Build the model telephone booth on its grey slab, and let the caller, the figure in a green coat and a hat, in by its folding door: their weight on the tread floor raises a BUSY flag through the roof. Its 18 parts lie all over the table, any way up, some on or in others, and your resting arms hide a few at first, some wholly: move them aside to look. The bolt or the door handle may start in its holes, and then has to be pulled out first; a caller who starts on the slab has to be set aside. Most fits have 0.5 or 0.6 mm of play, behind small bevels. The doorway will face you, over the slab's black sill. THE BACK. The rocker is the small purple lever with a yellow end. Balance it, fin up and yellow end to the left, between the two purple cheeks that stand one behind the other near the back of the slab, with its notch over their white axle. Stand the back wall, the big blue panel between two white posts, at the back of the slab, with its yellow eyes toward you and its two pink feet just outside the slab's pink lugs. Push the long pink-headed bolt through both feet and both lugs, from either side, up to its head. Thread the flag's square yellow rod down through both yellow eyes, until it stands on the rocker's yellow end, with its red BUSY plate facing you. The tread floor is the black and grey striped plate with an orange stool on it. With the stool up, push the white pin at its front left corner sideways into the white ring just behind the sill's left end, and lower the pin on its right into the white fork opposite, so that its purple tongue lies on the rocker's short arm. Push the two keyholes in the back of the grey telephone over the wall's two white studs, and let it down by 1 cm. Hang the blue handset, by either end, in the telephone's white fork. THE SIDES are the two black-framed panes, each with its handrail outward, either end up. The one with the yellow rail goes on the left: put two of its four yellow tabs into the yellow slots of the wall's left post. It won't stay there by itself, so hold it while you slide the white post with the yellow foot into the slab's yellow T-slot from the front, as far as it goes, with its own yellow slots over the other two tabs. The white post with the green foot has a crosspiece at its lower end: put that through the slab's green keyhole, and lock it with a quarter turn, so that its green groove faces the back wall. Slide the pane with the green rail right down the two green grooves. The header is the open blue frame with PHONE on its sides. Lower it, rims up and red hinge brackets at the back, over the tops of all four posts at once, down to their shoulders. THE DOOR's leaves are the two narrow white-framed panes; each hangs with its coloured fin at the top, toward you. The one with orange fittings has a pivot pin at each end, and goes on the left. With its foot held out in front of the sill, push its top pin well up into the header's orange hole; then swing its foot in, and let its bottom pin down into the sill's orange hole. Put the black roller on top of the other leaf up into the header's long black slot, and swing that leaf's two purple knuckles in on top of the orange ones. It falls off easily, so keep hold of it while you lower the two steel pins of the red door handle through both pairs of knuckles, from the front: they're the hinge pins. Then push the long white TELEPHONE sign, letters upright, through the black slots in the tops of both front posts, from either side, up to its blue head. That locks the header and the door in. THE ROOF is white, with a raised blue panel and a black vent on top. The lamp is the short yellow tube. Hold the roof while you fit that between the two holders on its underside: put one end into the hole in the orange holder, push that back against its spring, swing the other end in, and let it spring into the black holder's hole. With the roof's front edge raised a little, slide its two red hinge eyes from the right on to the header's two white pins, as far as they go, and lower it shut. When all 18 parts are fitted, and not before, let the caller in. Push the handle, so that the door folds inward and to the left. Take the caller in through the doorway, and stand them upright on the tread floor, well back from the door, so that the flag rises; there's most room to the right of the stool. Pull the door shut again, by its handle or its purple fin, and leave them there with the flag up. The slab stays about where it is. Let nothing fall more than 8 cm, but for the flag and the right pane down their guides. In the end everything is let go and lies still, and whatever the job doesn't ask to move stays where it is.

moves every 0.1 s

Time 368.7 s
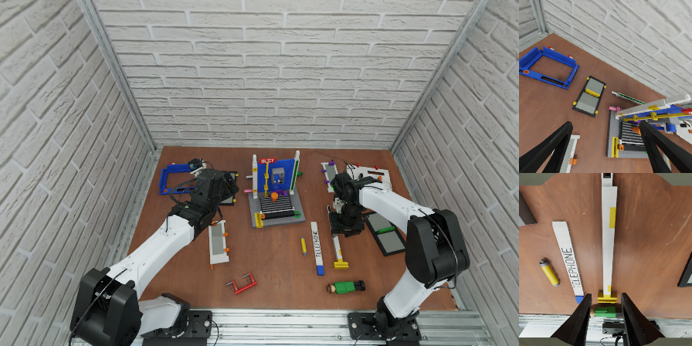C551 R574708350498599489600502503039 L468671378500556583589461526088

R502518482492501498500 L473492485488507514500
R502513484492500498500 L472486481489508513500
R501508488494500498500 L473487476487509513500
R500506489494500499500 L475488478488508511500
R501506488494500499500 L474487474487509510500
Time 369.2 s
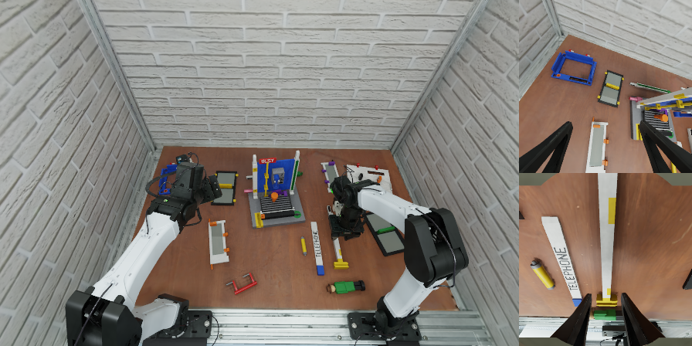C551 R574710349498599487600502502039 L455668371495568573595480524088

R501506488494500499500 L475488469485510510500
R501505488494500498500 L475487468485510509500
R501503491496500499500 L478485464486510508500
R501501493497500499500 L479485460486510506500
R501500495 L480485459487510506500
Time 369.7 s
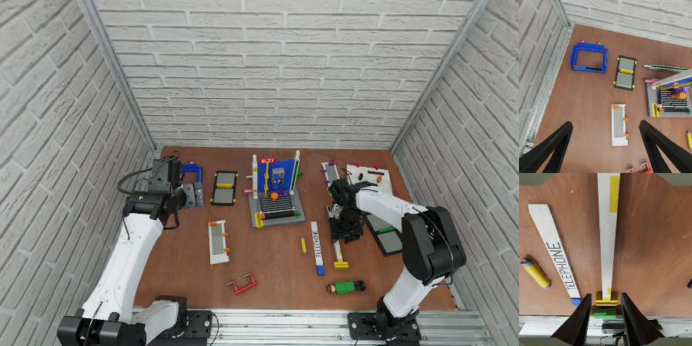C551 R574712346499599483600501502039 L444664360494579561598494518088

R501499497 L485486466489508504500
L489486470491507503500
L492487474493506501500
L492486477495505501500
L494486480497504500500
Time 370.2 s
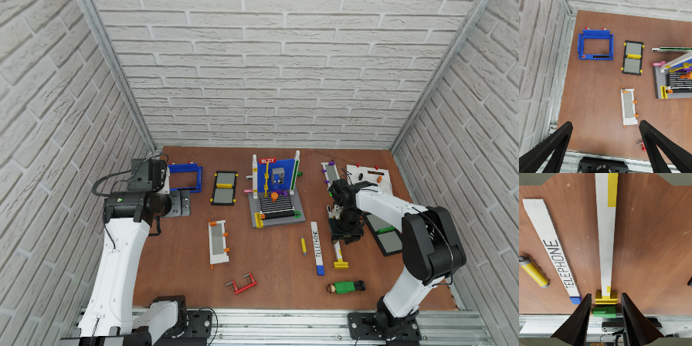C551 R575712346500598482600501502039 L439660350494585552599500512088

L497487486499503500500
L497487492501501500500
L497487496503499500500
L496485498504498500500
L495483499505498500500
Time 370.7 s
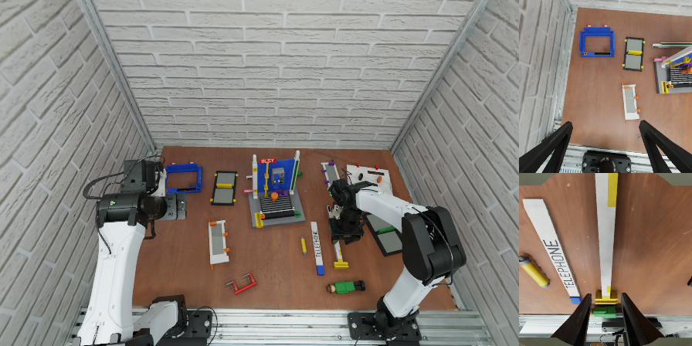C551 R575712346500598482600501502039 L437658347494586551599501511088

L494482500505497500500
L494482500506497500500
L496485500505498499500
L498488500504499499500
L499489501503499499500
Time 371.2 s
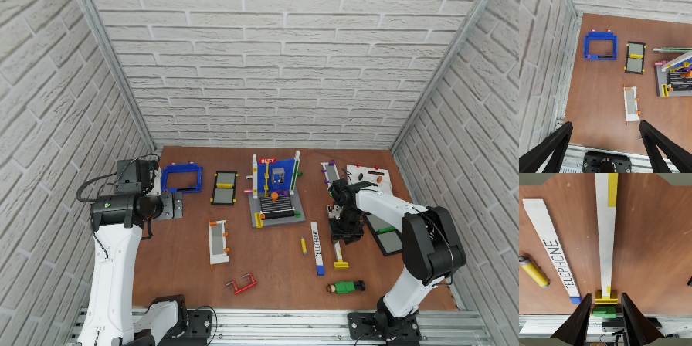C551 R575712346500598482600501502039 L436656346492584553599501513088

L500490501503499499500
L500490502503499499500
L500491502
L500492501
L500496501
